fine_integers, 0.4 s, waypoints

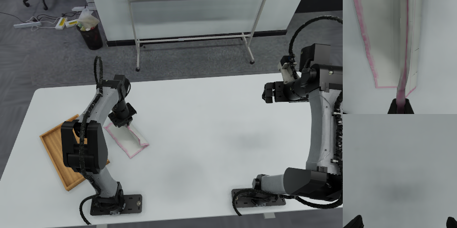R 273 -328 318, 47 -2 -88, -2 -100 1, 93. L 307 242 121, 0 0 -100, 59 -81 0, 9. Camera -150 46 891, 54 0 -84, -5 -100 -3
27298,-32782,31753,30352,-331,7671,9320,30722,24178,12050,29861,9759,-64,856

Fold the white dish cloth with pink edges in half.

27298,-32778,31757,30352,-328,7673,9320,29576,25530,9983,27658,9061,985,0
